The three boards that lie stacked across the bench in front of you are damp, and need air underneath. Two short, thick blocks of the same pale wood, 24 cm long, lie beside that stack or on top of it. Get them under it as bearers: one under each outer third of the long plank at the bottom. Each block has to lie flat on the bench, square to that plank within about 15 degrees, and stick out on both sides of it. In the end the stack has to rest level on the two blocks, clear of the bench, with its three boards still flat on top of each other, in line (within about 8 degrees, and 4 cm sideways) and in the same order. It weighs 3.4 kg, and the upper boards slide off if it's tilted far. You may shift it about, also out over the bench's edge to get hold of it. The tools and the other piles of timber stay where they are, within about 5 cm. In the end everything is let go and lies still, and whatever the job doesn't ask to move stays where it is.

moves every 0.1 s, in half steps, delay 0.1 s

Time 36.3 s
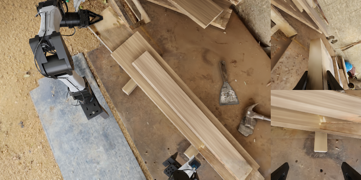C576 R555724229548568555575501433094 L466702381591532525540416462034

R478482448487508505500 L483584490492498488490
R495508463485510504500 L489586495492500490490
R500510476488508503500 L490604498489500490490
R501500487495506502500 L491610496486500491490
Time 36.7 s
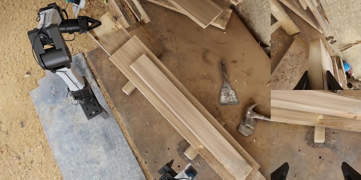C576 R551720223547570553574501433094 L464709380593528525536414464033

R501492494 L490610493488500492490
R501488498 L492606490488500492490
R502488501 L492606488488500492490
R501492503 L493596486489500495490
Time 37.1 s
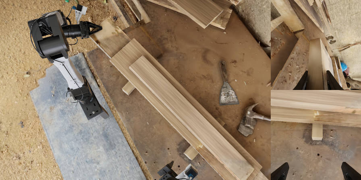C576 R551721221548573549572499431094 L463722382594524523531410468033

L494584484489500495490
L493574481491498496490
L494572480491498496490
L494558480492500498490
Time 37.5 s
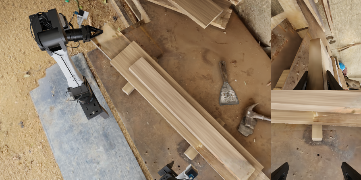C576 R551720222548572549572500431094 L463732382595521522527408472033

L497548479494500499490
L497536479
L497532479
L497532479
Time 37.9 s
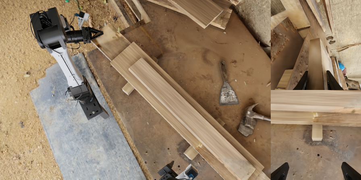C576 R551720222548572550572500431094 L462735382595520522526407473033

L497532479
L497530479495500502490
L500526480494502504490
L501520483495504506490
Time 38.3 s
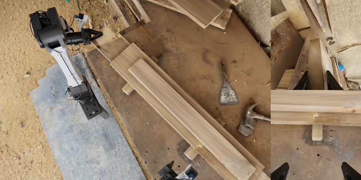C576 R551720222548572550572500431094 L462736381595518524524407473033

L504516486495504506490
L504516486495504506490
L504514486495506506490
L503514488492506507490
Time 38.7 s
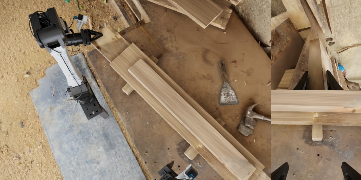C576 R551720222548572550572500431094 L461737381595517525524407473033

L505514489492506507490
L505514489492506507490
L503514488492506507490
L503514488494506508490
L505512489494506508490
L503512488495506506490
L503512488495506506490
L503512488495506506490
L503512488495506506490
L503512488495506506531
L505512489495506506531
L505512489493506506527
L495512491483500503500
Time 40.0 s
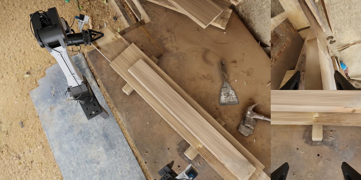C576 R551720222548572550572500431094 L463737381596518523525409467062

L494510495481498502500
L495508497484498501500
L477498511488492497500
L460490525495486496500
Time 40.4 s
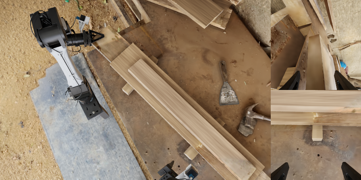C576 R551720222548572550572500431094 L463738380596520521526408470063

L445484538499482493500
L439484542502480492500
L442484539502480490500
L445480538505480489500
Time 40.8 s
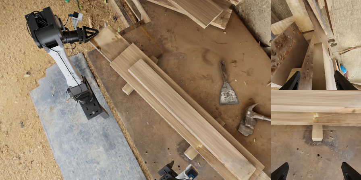C576 R551720222548572550572500431094 L455736385594520528528408473063

L462482529504484491500
L480488519504490491500
L493492510502494492500
L496494509502494492500
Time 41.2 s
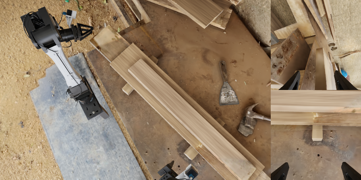C576 R551720222548572550572500431094 L449735388592519534529408474063

L495494511502494492500
L495496511503494493500
L496498509503494495500
L497498507502496496500
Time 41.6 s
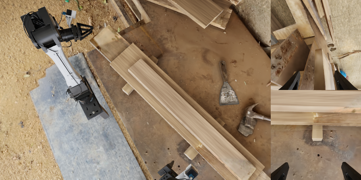C576 R551720222548572550572500431094 L449734388592517535527407474063

L496500505
hold
hold
hold
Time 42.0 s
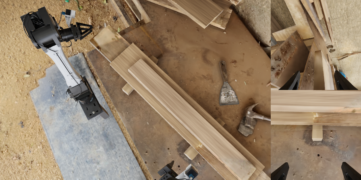C576 R551720222548572550572500431094 L449734389592516536526407474063

hold
hold
hold
hold
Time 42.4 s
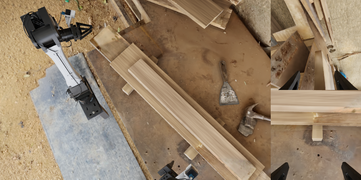C576 R551720222548572550572500431094 L449734389592516536526407474063

hold
hold
hold
hold
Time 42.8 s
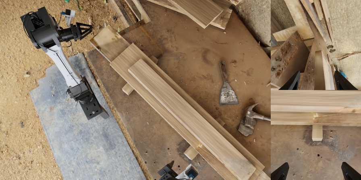C576 R551720222548572550572500431094 L449734389592516536526407474063

hold
hold
hold
hold
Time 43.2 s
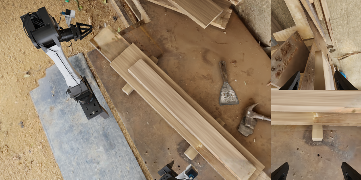C576 R551720222548572550572500431094 L449734389592516536526407474063

done
